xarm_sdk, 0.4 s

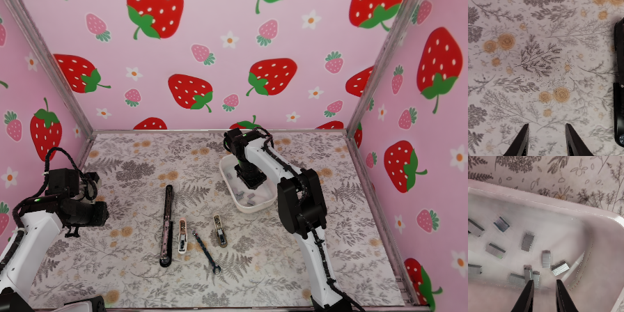R 420 -129 77, 9 -16 -98, -84 -54 1, 24. L 271 343 142, 41 0 -91, 0 -100 0, 39. Camera -121 -59 885, 64 0 -77, -1 -100 0
right.set_servo_cartesian([419.9, -128.6, 77.1, 179.6, -10.6, -57.4])
right.set_gripper_position(215)
left.set_servo_cartesian([270.6, 342.9, 142.2, -180.0, -24.2, 0.2])
left.set_gripper_position(347)

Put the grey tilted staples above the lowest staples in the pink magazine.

right.set_servo_cartesian([424.2, -125.8, 38.9, 181.0, -10.7, -58.0])
right.set_gripper_position(214)
left.set_gripper_position(352)
